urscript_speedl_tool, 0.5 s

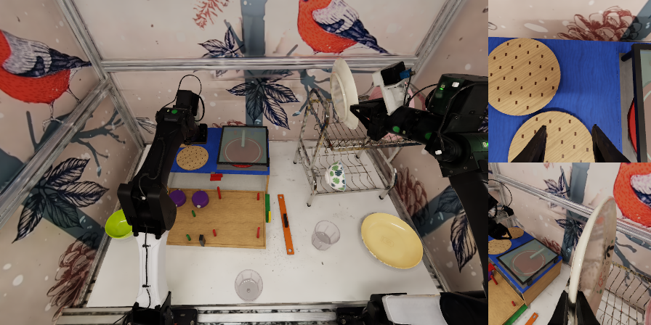R 272 326 444, -50 27 82, 82 -16 55, 6. L -182 574 599, 0 83 55, 100 1 -1, 44. Camera 797, -1 77 64, 100 1 0

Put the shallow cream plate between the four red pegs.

speedl(in_tool([0.034, -0.065, -0.066, 0.01, 0.26, -0.65]), a=5) # right
rq_move(255) # right
speedl(in_tool([0.000, 0.000, 0.000, 0.00, 0.00, 0.00]), a=5) # left
rq_move(130) # left
